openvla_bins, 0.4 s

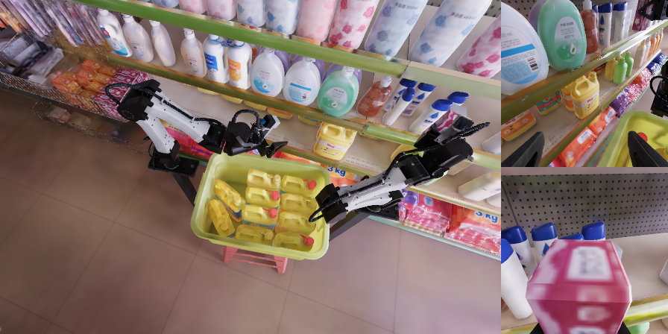R 615 -122 775, 51 -71 48, 85 48 -20, 41. L 101 -115 842, 89 -28 36, 41 83 -37, 79. Camera 1077, 0 -46 -89

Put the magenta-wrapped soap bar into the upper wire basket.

93 109 134 138 104 101 0 129 128 130 128 127 128 218
